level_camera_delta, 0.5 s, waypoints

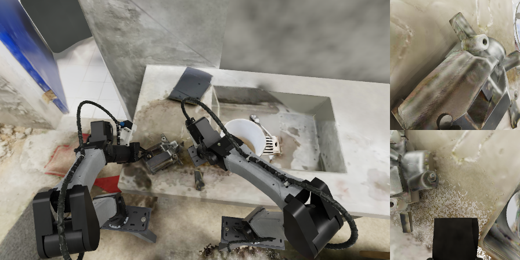R 26 752 343, -23 89 40, 87 0 49, 33. L -169 792 353, 61 71 35, 78 -61 -14, 0. Camera 870, 2 87 50, 100 -2 0

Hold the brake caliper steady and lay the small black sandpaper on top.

R443488475511507506494 L491520492493497507500
